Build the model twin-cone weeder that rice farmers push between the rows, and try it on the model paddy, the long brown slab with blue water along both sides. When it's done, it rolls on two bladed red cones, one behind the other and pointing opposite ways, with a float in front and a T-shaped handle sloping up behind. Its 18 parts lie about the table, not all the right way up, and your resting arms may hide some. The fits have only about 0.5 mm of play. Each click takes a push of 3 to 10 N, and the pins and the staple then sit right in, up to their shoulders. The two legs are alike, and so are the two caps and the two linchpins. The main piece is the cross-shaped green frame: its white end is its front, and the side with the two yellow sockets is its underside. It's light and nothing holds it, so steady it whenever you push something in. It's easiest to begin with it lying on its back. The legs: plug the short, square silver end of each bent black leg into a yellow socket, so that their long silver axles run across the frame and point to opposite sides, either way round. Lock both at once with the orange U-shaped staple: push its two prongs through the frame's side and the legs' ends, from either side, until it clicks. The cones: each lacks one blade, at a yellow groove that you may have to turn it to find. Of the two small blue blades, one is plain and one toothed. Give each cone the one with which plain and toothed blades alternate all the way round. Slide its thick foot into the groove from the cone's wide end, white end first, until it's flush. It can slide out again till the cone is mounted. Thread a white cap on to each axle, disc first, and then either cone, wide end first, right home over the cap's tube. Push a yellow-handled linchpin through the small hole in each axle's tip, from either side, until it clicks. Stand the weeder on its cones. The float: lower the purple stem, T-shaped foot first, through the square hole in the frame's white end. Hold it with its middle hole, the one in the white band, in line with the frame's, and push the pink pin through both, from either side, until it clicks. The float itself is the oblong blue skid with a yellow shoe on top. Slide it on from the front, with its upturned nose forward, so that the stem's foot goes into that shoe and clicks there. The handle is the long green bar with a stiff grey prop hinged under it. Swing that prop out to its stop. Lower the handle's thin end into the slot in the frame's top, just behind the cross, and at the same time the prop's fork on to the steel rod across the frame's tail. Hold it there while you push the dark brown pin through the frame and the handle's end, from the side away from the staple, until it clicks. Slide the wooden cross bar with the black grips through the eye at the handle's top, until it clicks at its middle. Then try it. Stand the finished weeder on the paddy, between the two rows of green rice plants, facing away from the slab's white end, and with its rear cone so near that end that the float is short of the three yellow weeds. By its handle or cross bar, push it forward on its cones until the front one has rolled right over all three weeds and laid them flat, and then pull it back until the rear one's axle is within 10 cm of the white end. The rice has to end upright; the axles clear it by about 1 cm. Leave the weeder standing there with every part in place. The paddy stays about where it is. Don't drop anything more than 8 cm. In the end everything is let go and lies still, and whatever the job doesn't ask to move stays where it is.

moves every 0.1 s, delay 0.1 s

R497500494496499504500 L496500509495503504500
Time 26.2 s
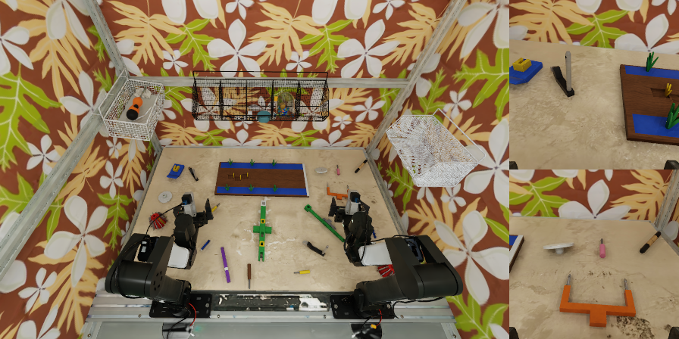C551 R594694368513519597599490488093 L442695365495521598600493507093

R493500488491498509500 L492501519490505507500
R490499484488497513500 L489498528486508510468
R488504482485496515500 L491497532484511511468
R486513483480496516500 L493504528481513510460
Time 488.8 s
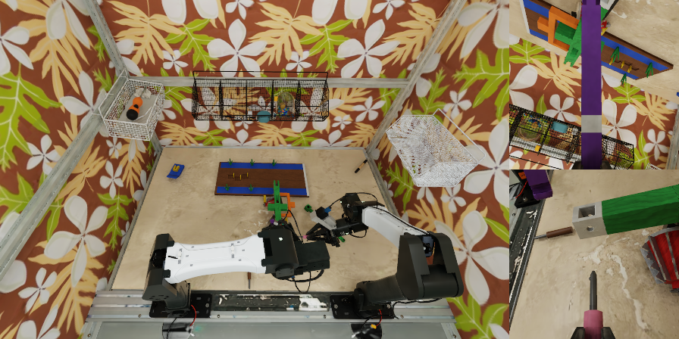C551 R548692326411545490501524597011 L516656322498559581406527478011

L519486510506516518490
L519489510506515519490
L520491509507515519490
L517496507506511513490
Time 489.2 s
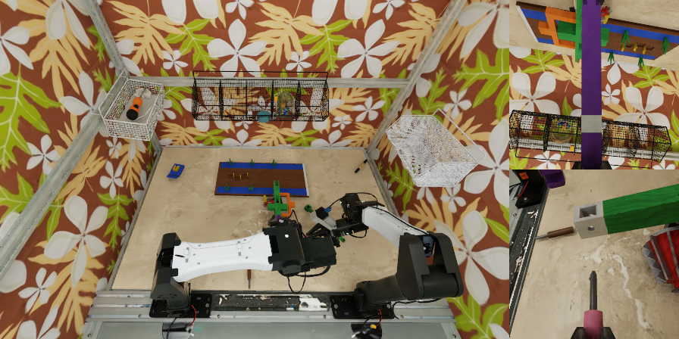C551 R548692326411545490501525597011 L520654325498556583400506494012

L513499505505508507490
L510501504504504501490
L509505503503503500490
L508504503502502498490
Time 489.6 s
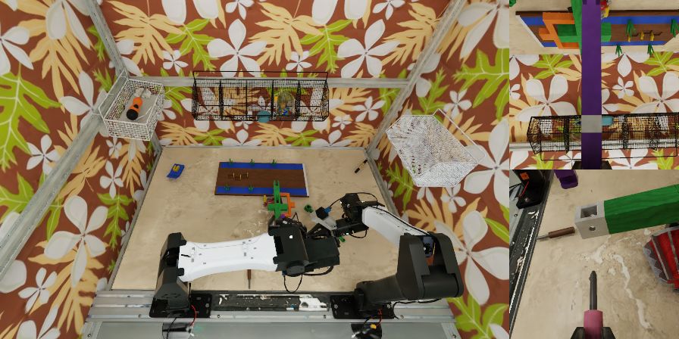C551 R548692326411545490501525597011 L522656325499554584400496501012

L507502503502501497490
L506499503502500496490
L505497502502500496490
L505496502502500496490
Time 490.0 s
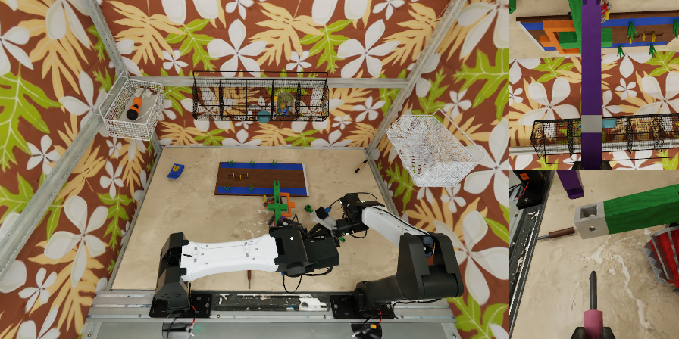C551 R548692326411545490502525597011 L523658326499554584400495502012

L504496502502500496490
L504496501502500496490
L504496501502499496490
L504495501502499496490
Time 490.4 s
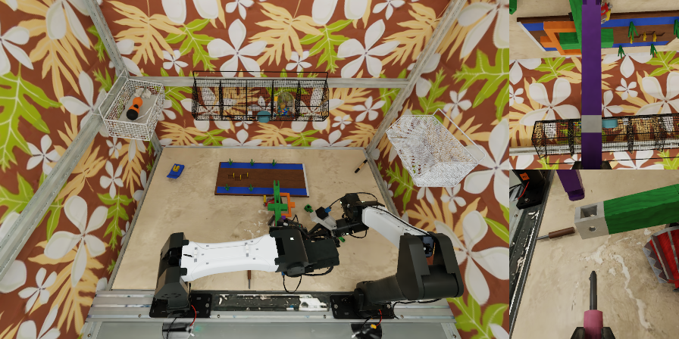C551 R548692326411545490502525597011 L523658326499554584400495502012

L504495501502499496490
L504495501502500496490
L504495501502500496490
L504495501502499496490
L504495501502499496490
L504495501502499496490
L504495501502499496490
L504495501502499496490
L504495501502500496490
L504495501502500496490
L504496501501500496490
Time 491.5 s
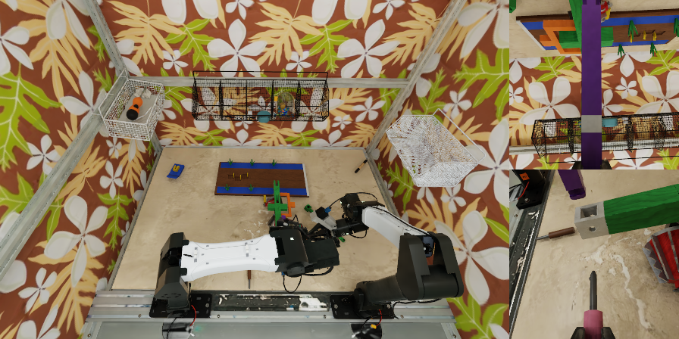C551 R548692326411545490502525597011 L523658326499553585400495502012

L503496501501500496490
L503496501501500496490
L503496500501500496490
L503496500501500497490
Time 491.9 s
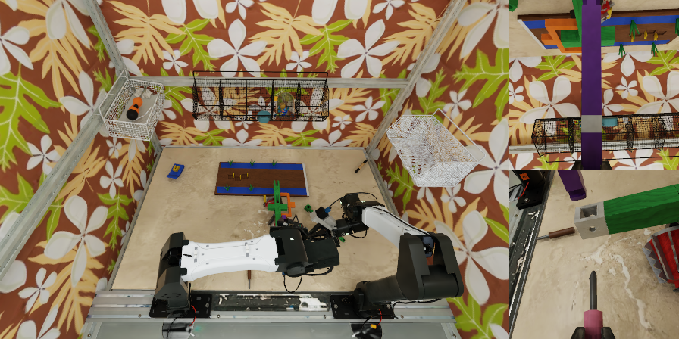C551 R548692326411545490502525597011 L523658326499553585400496502012

L502496500501500497490
L502496500501500497490
L502496501501500497490
L503499501502499496490
L504502502503499495490
L504502502503499495490
L504502502503499494490
L504501502502499494490
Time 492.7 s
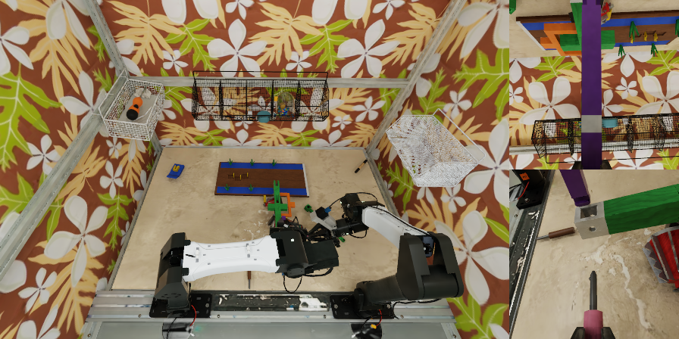C551 R548692326411545490502525597011 L523660326499552585400495502012

L503500501502499494490
L503497501502500494490
L503495501502500494490
L502494501501500495490
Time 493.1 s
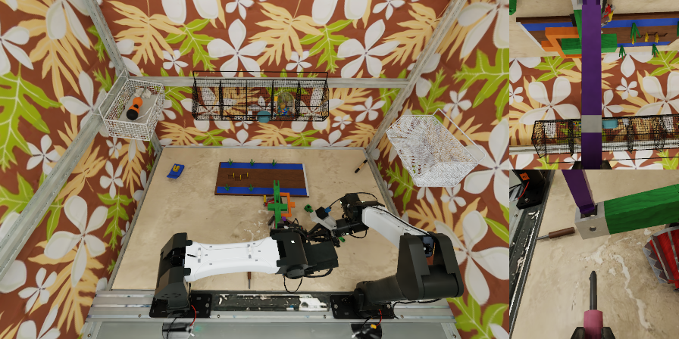C551 R548692326411545490502525597011 L524662326499551586400496501012

L502494500501500495490
L502494500501500495490
L502494500501500495490
L501494500501500495490
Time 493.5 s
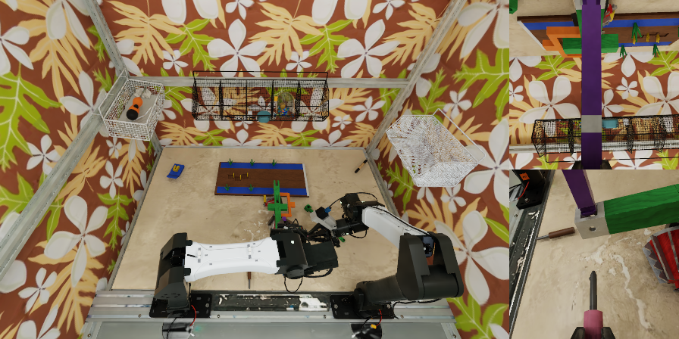C551 R548692326411545490502525597011 L524662327499551586400497501012

L501494500501500496490
L501493500501500496490
L501493500501500496490
L501493500501500496490
L501493500501500496490
L501493500501500496490
L501493500501500496490
L501493500501500496490
L501493500501500496490
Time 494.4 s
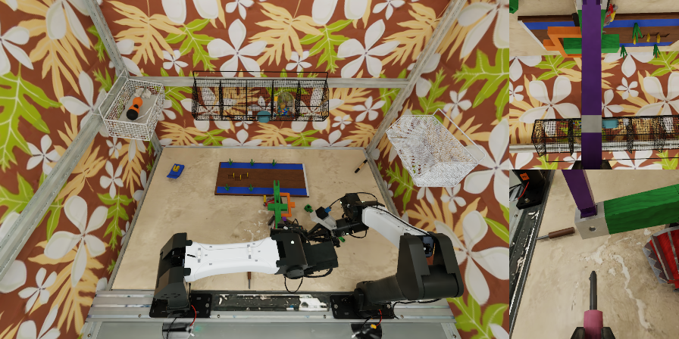C551 R548692326411545490502525597011 L524661327500551586400498501012

L501495500
L501498500
hold
hold
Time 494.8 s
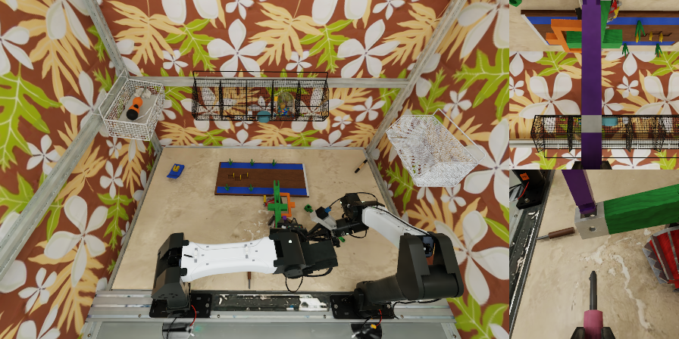C551 R548692326411545490502525597011 L524660327501550586400500501012

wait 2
L498502499
L496503499500500501490
L496503499
L498501500
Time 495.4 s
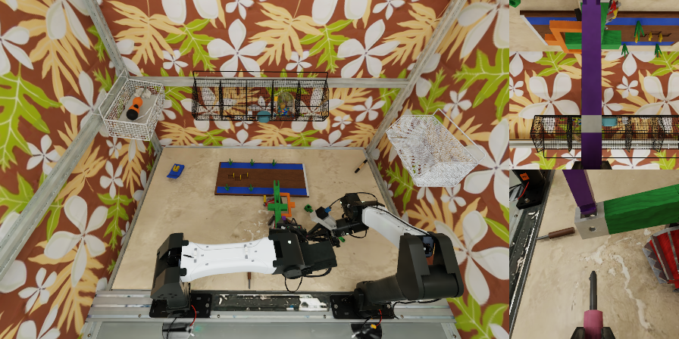C551 R548692326411545490502525597011 L523661327501550586400500501012

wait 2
L500503499499500501490
L501506499499500502490
L501509499
L500512499
L500511499
L501508499
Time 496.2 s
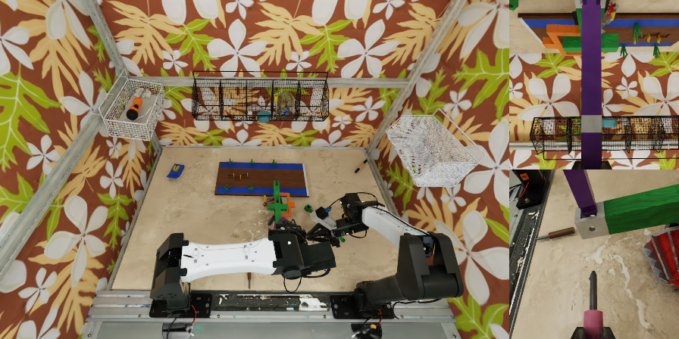C551 R548692326411545490502525597011 L523662326500550586400498501012

L502505499
L501505499
L501505500
L501505500
L501504500
L501504499
L501504499
L501504499
L501505499
L501505499
L501504499
L501504500
L501504500
L501504500
L501504499
L501504499
L501504499
L501504499
L501504500
L501504500
L501504500
L501504499
L501504499
L501507499
L501510500
L501512500
L501513500
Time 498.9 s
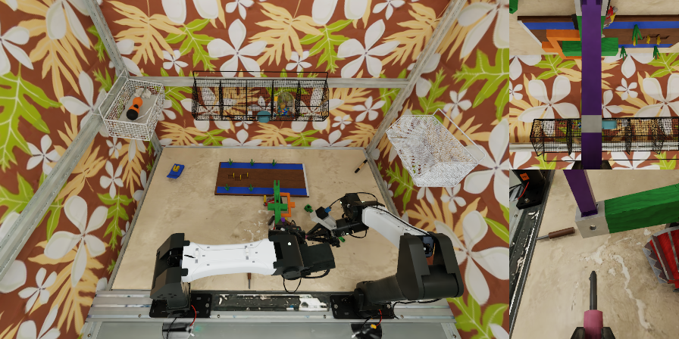C551 R548692326411545490502525597011 L523664326500550586400498501012

L502513500
L502511500
L502511500499500501490
L502512499
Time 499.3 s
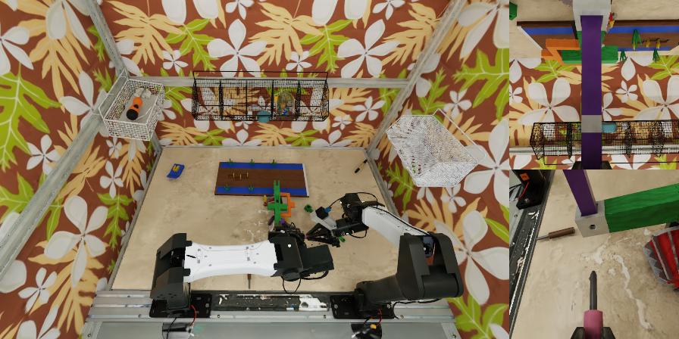C551 R548692326411545490502525597011 L523666326500550586400498501012

L502512499
L502513499
L501514500
L501514500
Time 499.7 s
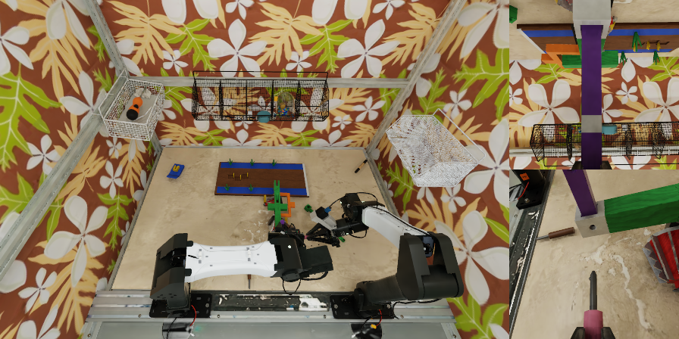C551 R548692326411545490502525597011 L523668326500550586400498501012

L502515500
L502514499
L502514499
L502514500
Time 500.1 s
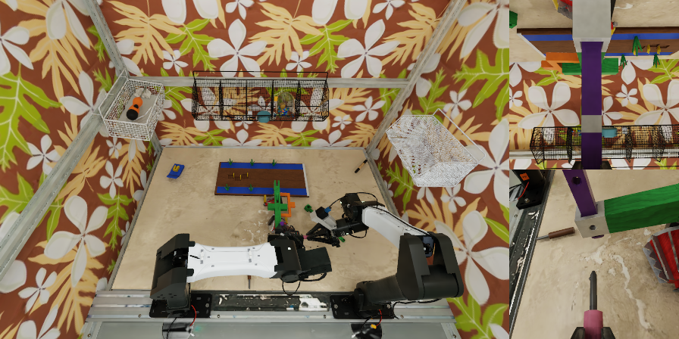C551 R548692326411545490502525597011 L523670326500550586400498501012

L502515500499500502490
L502515500
L502516500
L502516500
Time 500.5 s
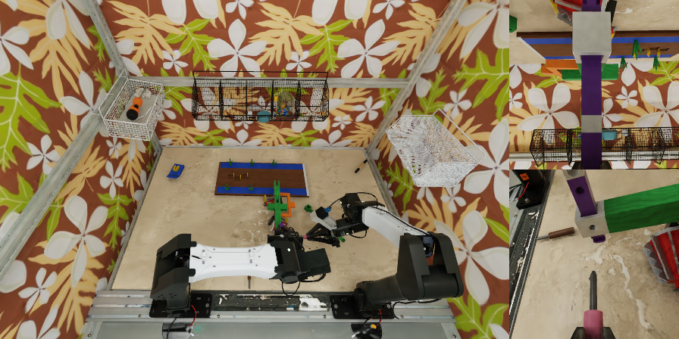C551 R548692326411545490502525597011 L523673326500550586400498501012

L502516500498501503490
L502516500498501503490
L502517500498501503490
L502516500498501503490
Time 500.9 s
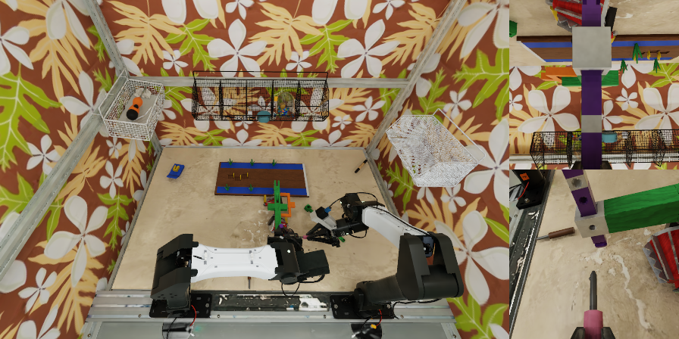C551 R548692326411545490502525597011 L523675326500550586400498501012

L502517500498500503490
L502518500498500503490
L501517500498500502490
L501518500498501502490
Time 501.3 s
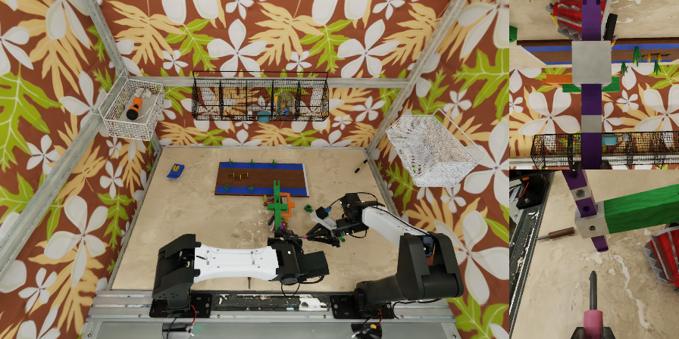C551 R548692326411545490502525597011 L523677326500550586400498502012

L501518500498501503490
L501517500498500502490
L501517500498500503490
L501518500498500503490
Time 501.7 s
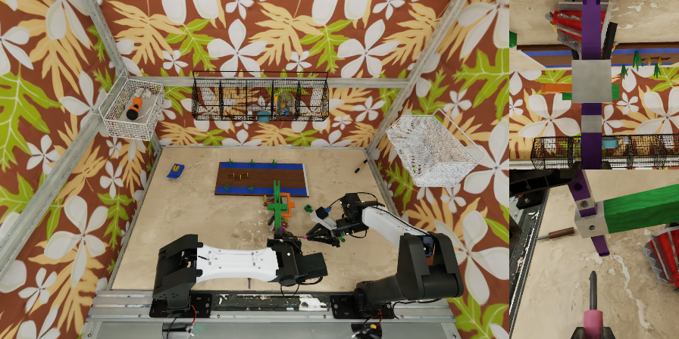C551 R548692326411545490502525597011 L523680326500550586400497502012

L501517500498501503490
L501515500498501503490
L501513500498500503490
L501511500498500503490
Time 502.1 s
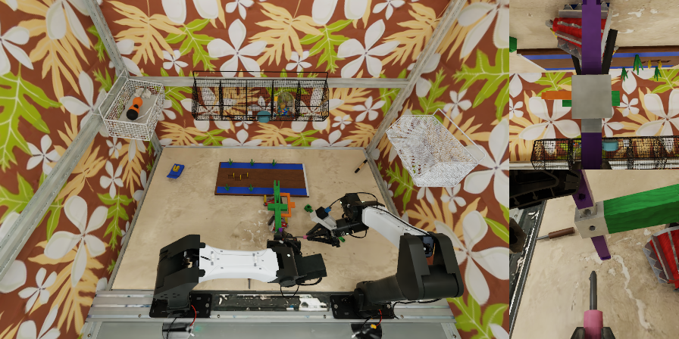C551 R548692326411545490502525597011 L523681326500550586400497502012

L501510500498500502490
L501509500498500502490
L501509500498500502490
L501509500498500502490
L501509500498500502490
L501509500498500502490
L501509500
L500507500
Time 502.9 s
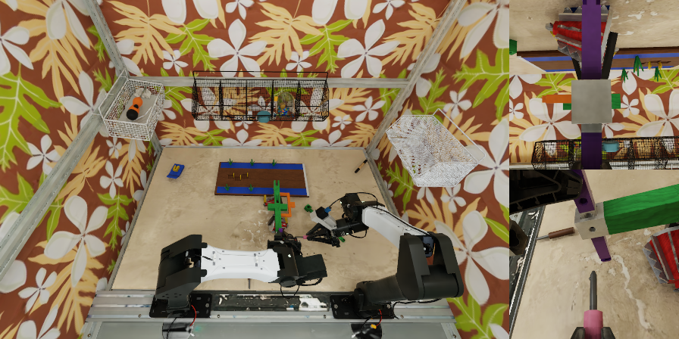C551 R548692326411545490502525597011 L523682326500551586400497502012

L500506500
L500506500
L500506500
L500506500
L500506500
L500506500
L500506500
L500500500500500500490
L500500500
L500499500
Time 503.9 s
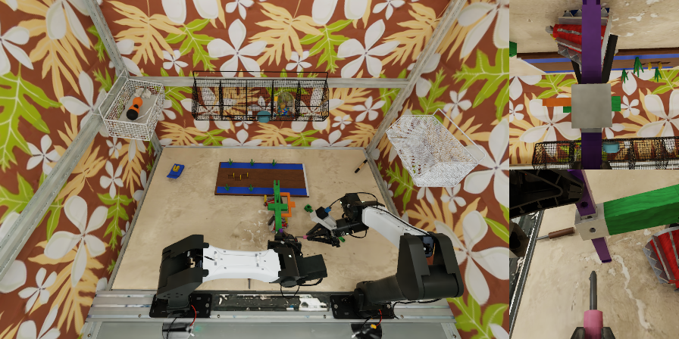C551 R548692326411545490502525597011 L524683326500551586400496502012

L500499500
hold
L500501499
L499503499
L499505498501500499490
L499507498
L499505498
L499503498
hold
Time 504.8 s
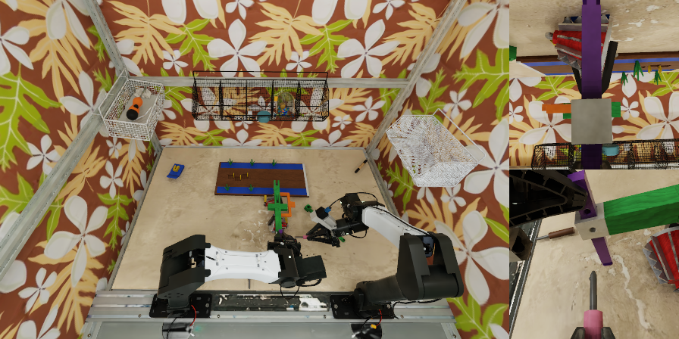C551 R548692326411545490502525597011 L523685326500551586400496502012

L499499498
L499498498
L499498498
L499497499
L499497499
L500497498
L500497498
L500497498
L499497499
L499497499
L499497499
L499496499
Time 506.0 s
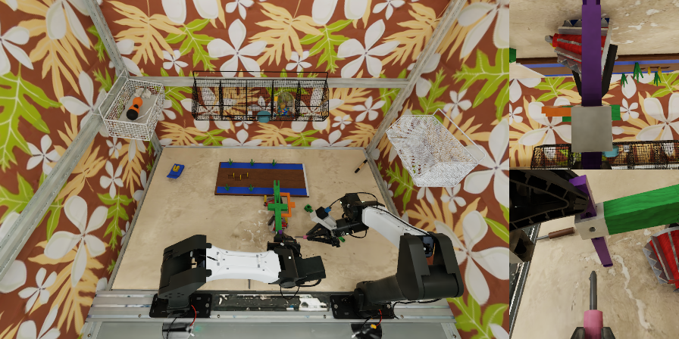C551 R548692326411545490502525597011 L523686326499551586400497501012

L499496499
L499496500
L499496499
L499496499
L499496499
L499496500
L499496500
L499496500
L499496499
L499496500
R493501499500500501490 L499496500
R488502498 L499496500
R488503498 L499496500
R489503498 L499496500
R490502500498503501490 L499496500
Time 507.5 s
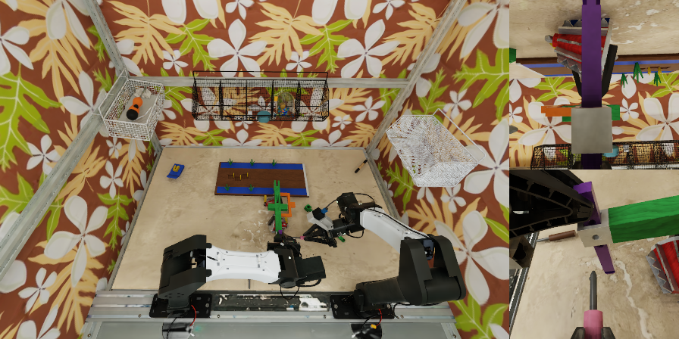C551 R545692326411545489500523597011 L523686326499551586400497501012

R490502499498502501490 L499496500
R490501499498502501490 L499496500
R491502501 L499496500
R491502500 L499496500
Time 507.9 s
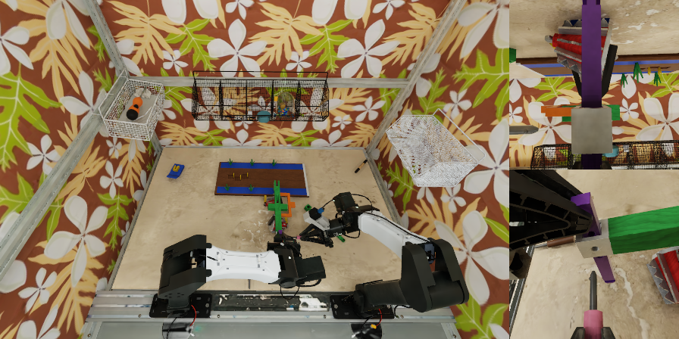C551 R542692326411545490501524597011 L523686326499551586400497501012

R493503500 L499496500
R496503500 L499496500
R498503500 L499496500
R500503499 L499496500
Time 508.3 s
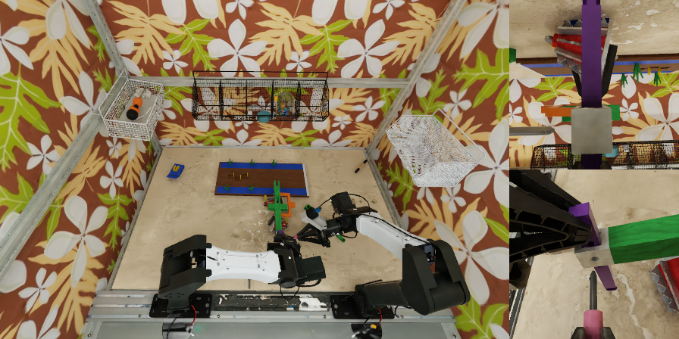C551 R540692326411544490501525597011 L523686326499551586400497501012

R500504498 L499496500
R500504497 L499496500
R500504497 L499496500
R501504497 L499496500
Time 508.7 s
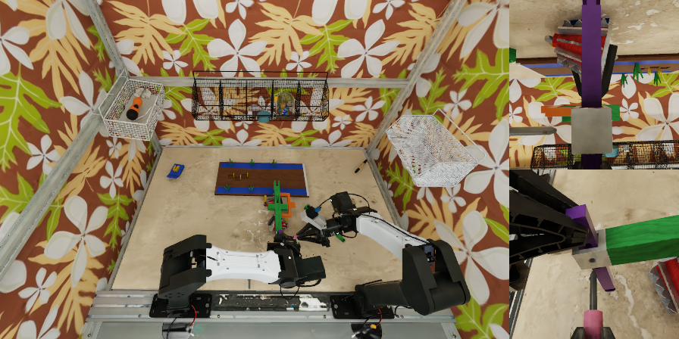C551 R540692326411544490502525597011 L523686326499551586400497501012

R501504498 L499496500
R501504498 L499496500
R501504498 L499496500
R501504498 L500496500
R501504498 L500496500
R501503498 L500496500
R500502499 L500496500
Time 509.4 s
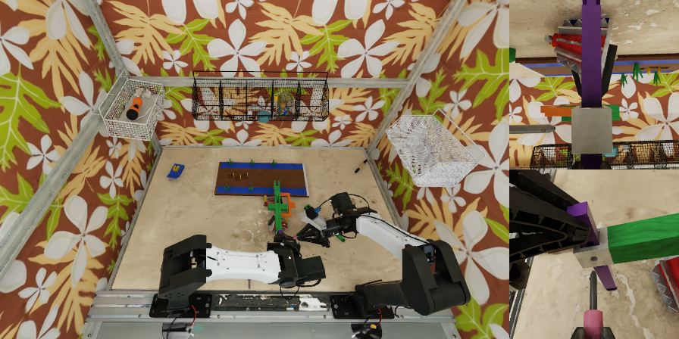C551 R540693325411544490502526597011 L523686326499551586400497501012

R500501500 L500496500
L500496500
L500496500
L500496500
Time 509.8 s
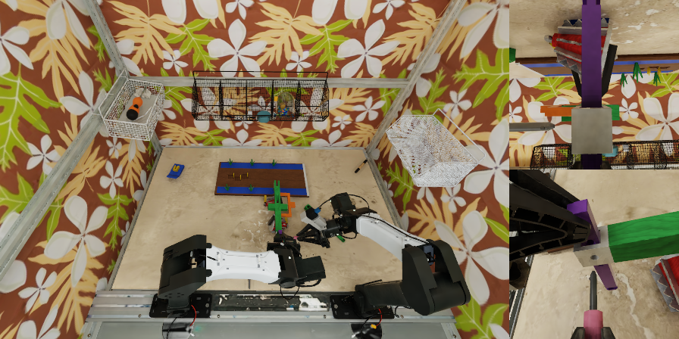C551 R540693325411544490502526597011 L523686326499550586400497501012

L500497500
L500497500
L501498500
hold
hold
